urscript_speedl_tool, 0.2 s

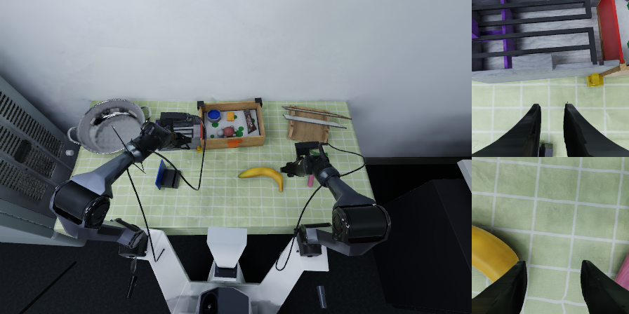R 245 865 397, -4 94 34, 99 0 11, 40. L -208 785 474, 2 89 46, 100 -1 -2, 17. Camera 938, 2 89 46, 100 -2 0

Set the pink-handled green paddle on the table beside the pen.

speedl(in_tool([0.001, 0.053, 0.004, -0.10, -0.01, 0.25]), a=5) # right
rq_move(153) # right
speedl(in_tool([0.053, 0.049, 0.037, 0.04, -0.03, -0.05]), a=5) # left
rq_move(208) # left
